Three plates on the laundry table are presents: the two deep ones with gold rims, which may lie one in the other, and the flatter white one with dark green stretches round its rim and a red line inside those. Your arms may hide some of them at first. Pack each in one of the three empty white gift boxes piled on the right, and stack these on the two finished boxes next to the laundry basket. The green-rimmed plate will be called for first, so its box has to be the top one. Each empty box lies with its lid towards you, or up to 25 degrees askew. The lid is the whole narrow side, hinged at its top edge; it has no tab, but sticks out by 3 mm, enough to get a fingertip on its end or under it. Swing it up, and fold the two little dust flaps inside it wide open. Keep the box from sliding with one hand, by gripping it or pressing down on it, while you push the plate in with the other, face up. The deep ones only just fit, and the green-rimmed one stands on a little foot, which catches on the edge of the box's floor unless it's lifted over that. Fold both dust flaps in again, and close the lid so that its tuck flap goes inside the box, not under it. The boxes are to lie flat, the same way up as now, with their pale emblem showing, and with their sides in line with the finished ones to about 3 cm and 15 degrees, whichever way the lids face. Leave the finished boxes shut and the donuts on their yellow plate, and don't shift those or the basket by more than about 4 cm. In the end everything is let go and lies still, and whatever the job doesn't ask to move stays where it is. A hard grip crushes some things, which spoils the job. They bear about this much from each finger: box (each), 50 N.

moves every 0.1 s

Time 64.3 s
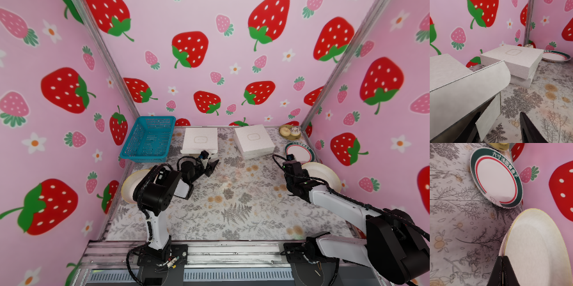C550 R609680347556556561577438486004 L503676369569509572572501430042

L498498493
L497497494
L496495496
L496494497
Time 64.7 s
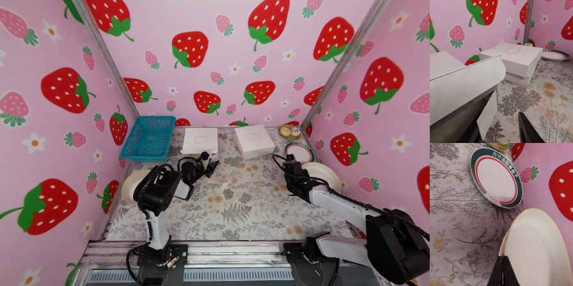C550 R609680347556556561577438486004 L503677368569510571572501430041

L497494497
L497494497
L497493498
L498494499
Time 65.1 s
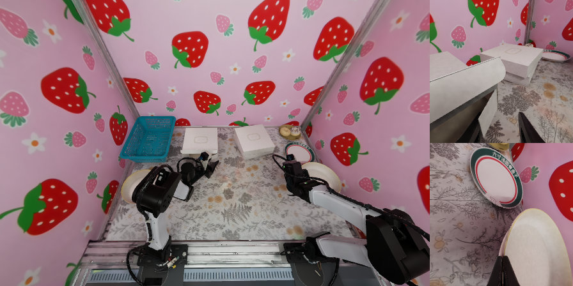C550 R609680347556556561577438486004 L502676367568509572573500431041

L499497500
hold
hold
hold
L502500497500500501494
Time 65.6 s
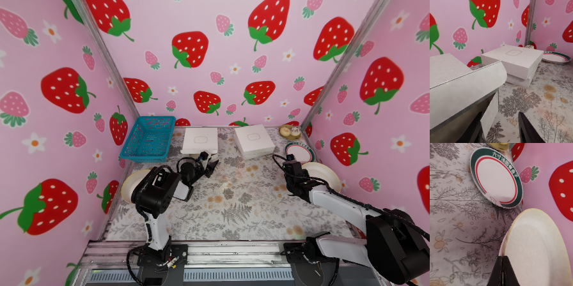C550 R609680347556556561577438486004 L502675367568509573573500432039

L504499495500499501494
L507499493500499501490
L509499493500499500493
L511501494
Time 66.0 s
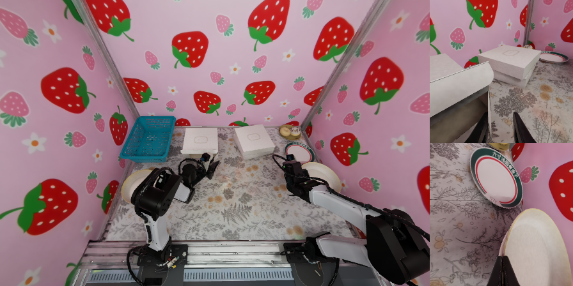C550 R609680347556556561577438486004 L505675365568509573573500432028

L514502494500498500500
L519500498
L523500502500499500500
L517498501501500500500
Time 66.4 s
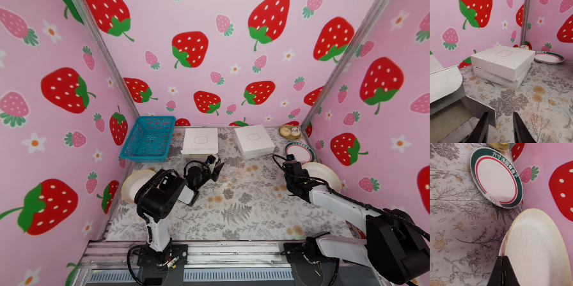C550 R609680347556556561577438486004 L511675362569509572573500431028

L510496501502501499500
L492501493500499500500
L479502484
L474503481500497501500
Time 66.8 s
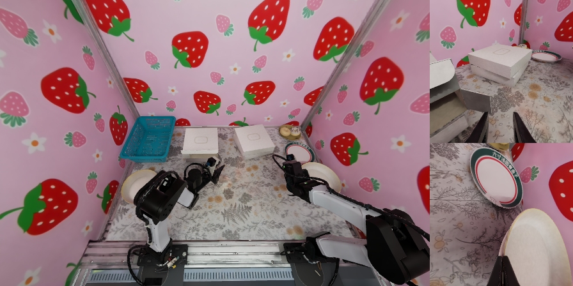C550 R609680347556556561577438486004 L510676358568510572573500432028

L476497490501490500500
L480494500502484499500
L480496504502478499500
L479499505501475499500
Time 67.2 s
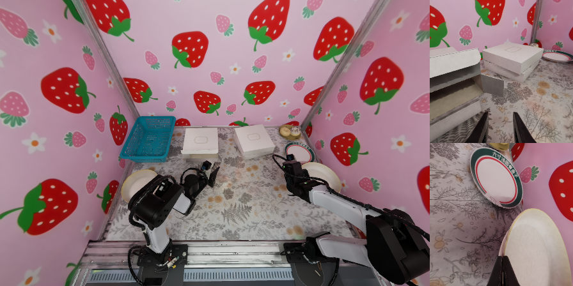C550 R609680347556556561577438486004 L504676356557510581582500442028

L477499506501473499500
L474497508501472498500
L472496508501471498500
L471497507501470499500
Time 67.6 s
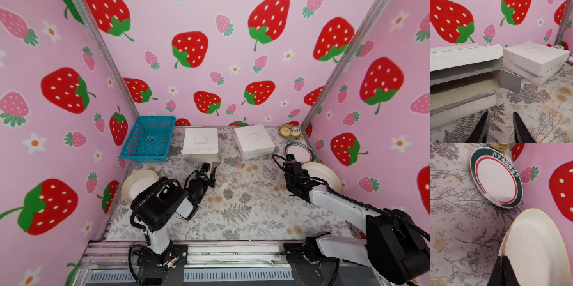C550 R609680347556556561577438486004 L499676356536510593593500463028

L471498506501470499495
L470499505500470499495
L470500505500470499500
L472501505500470500500
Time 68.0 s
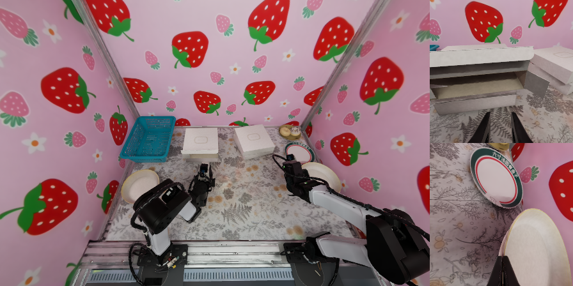C550 R609680347556556561577438486004 L492675356511508599599499489024

L474502506499470500500
L474505505498470501500
L473511504496471502500
L474515502495471503500
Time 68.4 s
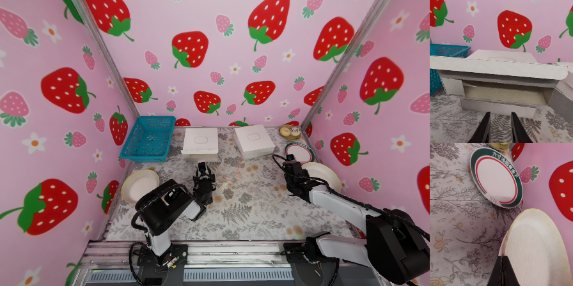C550 R609680347556556561577438486004 L486672358484505599599495516024

L473518501493470505500
L473518499493470506500
L473518498492470508495
L473519496491470509495
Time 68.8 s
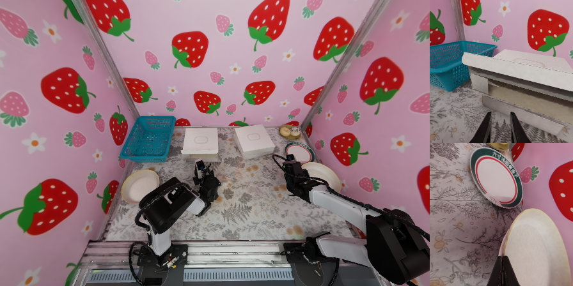C550 R609680347556556561577438486004 L479672358458507590590494543021

L477518506492475508485
L479516514493480506488
L482516518493484506495
L482515518493487505500
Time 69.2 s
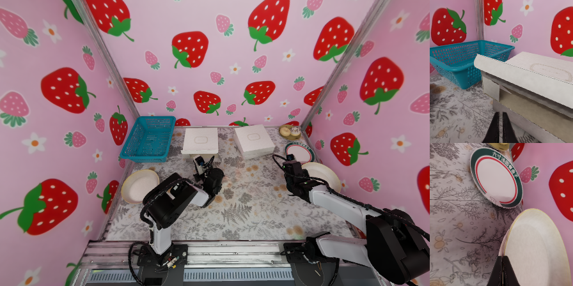C550 R609680347556556561577438486004 L474673362442508581581494559005

L488515513493491505500
L490515510493493506500
L490515509493494506500
L490514509494494506500
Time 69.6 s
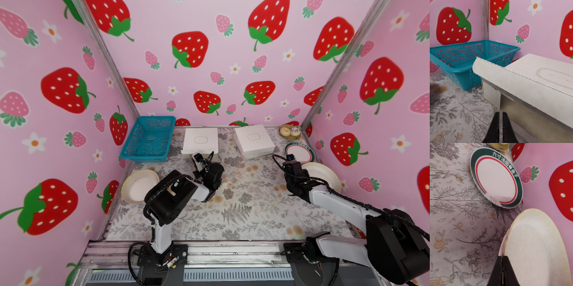C550 R609680347556556561577438486004 L472673366437508577577493563005

L490513509494494505500
L491512509494494505500
L491511509494495504500
L492512507494495505500
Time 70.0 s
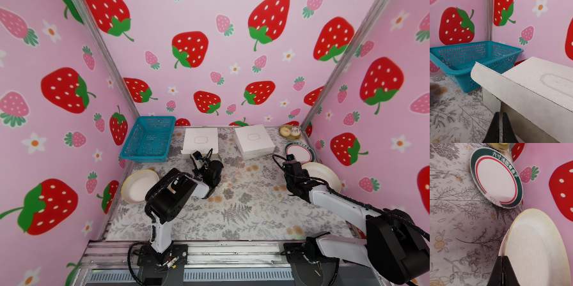C550 R609680347556556561577438486004 L470672368435508575575492566005

L494514504493496505500
L496515503493497506500
L496514502493498506500
L496514502493498506500
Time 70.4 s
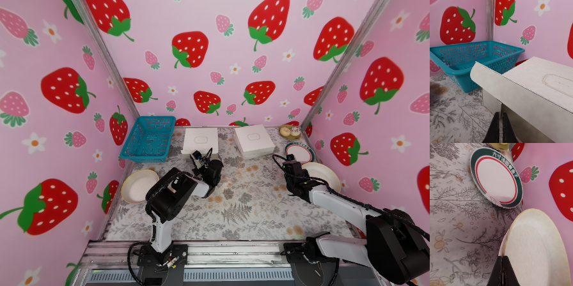C550 R609680347556556561577438486004 L470673368434508574574492567005

L496513502493498505500
L497510502494498505500
L498506501496499504500
L499504500498499502500
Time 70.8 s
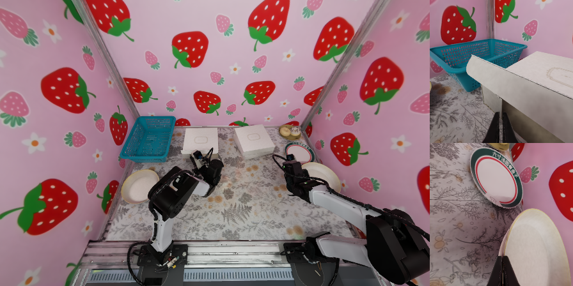C550 R609680347556556561577438486004 L469676369432509573573498568005

hold
hold
hold
hold
